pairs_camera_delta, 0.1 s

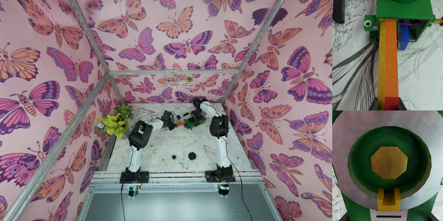R 282 92 1006, 0 64 77, 39 71 -59, 72. L 91 140 974, 64 25 73, 39 71 -59, 21. Camera 889, 0 -65 -76

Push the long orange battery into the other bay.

R: position x=-24 y=+7 z=-6 rotation rx=+0.5 ry=-0.5 rz=-0.6 grip=-40 | L: position x=+1 y=+0 z=-1 rotation rx=+0.0 ry=+0.1 rz=+0.1 grip=-3
